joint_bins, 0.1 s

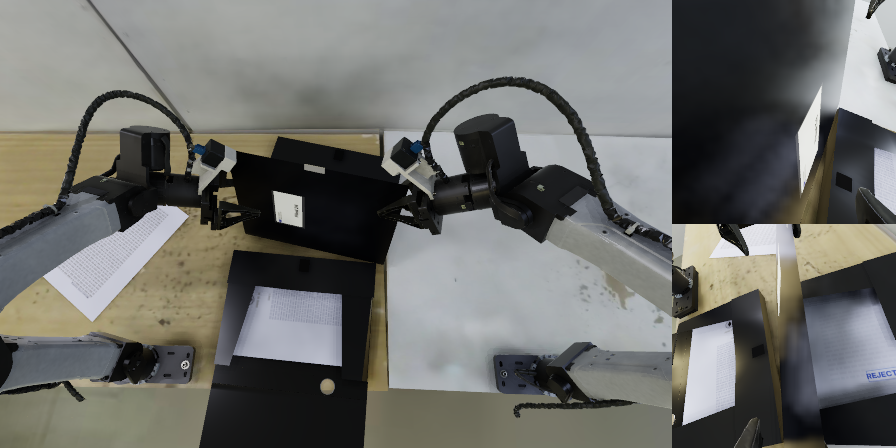R joints 36 92 69 -26 -40 -13, 271 -70 207, 3 82 -57, 91 -25 -32, 25. L joints -14 90 52 -13 61 32, 306 176 166, 10 -92 -39, -95 -21 25, 78. Camera 57 3 737, 33 2 -95, 2 -100 -2

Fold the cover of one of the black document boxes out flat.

128 128 128 128 128 128 67 128 128 128 128 128 128 212
